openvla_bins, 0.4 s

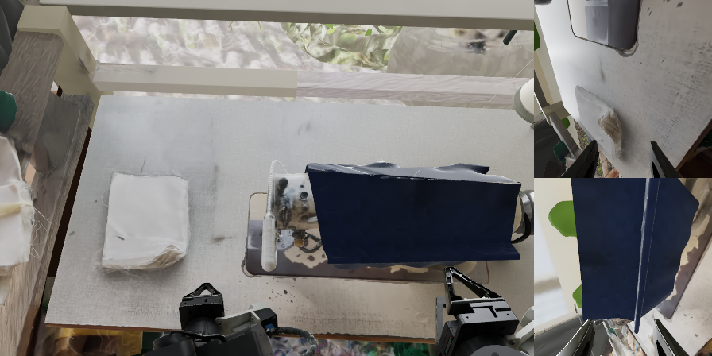R 238 147 547, -5 -55 83, 4 83 56, 54. L -103 212 717, -7 -28 96, 6 96 29, 48. Camera 822, 0 -42 -91

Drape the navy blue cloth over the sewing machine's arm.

done
